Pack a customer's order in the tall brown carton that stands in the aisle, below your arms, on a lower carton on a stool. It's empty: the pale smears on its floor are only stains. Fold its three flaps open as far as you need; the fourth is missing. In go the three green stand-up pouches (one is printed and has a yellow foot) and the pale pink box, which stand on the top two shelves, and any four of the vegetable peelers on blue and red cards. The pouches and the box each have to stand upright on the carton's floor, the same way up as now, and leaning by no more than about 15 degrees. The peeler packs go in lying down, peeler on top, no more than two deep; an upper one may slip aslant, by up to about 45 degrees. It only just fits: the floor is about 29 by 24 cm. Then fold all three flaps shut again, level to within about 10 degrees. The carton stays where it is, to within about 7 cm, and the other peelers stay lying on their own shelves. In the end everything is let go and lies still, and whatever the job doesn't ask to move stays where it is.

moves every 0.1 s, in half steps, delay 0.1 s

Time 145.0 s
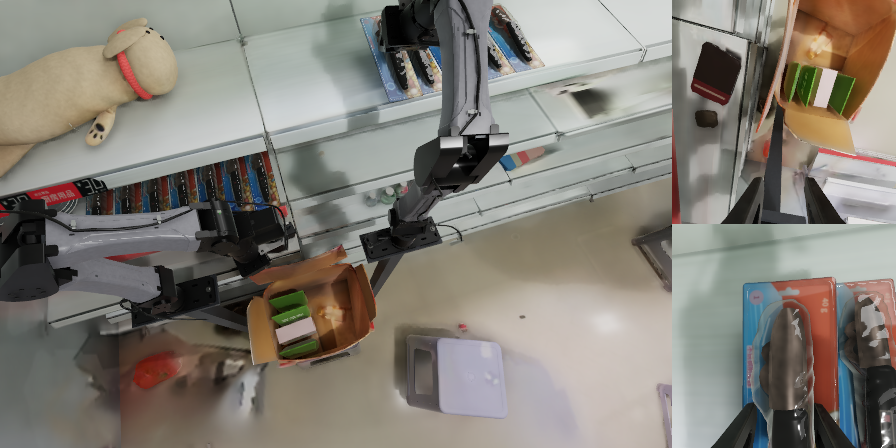C568 R528616399473581552595514527040 L453686301506600503551499414030

L465398504503502484500
L472410502505502485500
L468412496505504485500
L462412495507504485500
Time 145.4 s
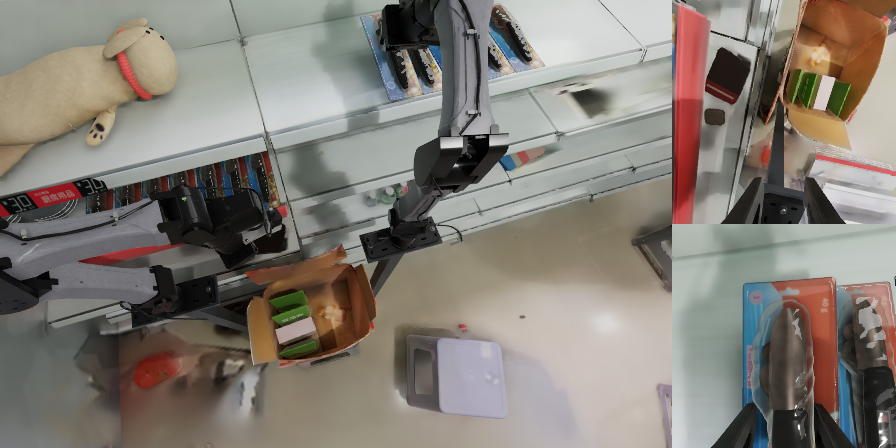C568 R528616399473581552595514527040 L449674303513599506554499416030

L458400500508502481500
L467412498508504481500
L464414495510504482500
L459416492509504484500
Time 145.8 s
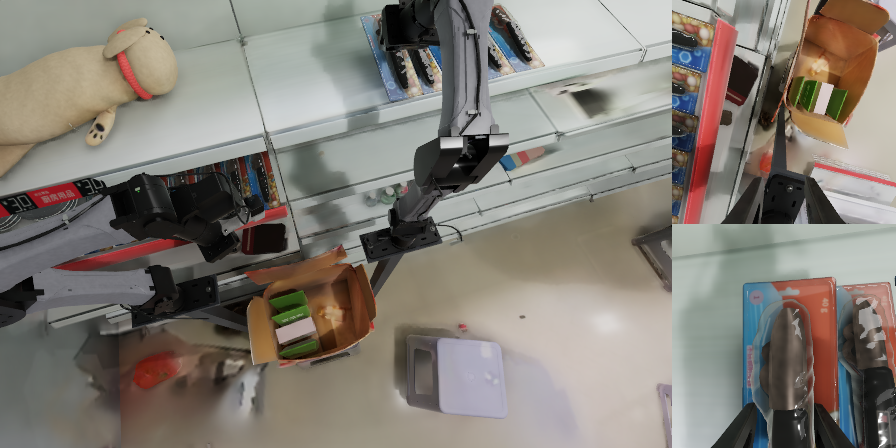C568 R528616399473581552595514527040 L445663305519598511556498417030

L456406493512502481500
L461416490512504481500
L464426487512506483500
L467438486510506486500
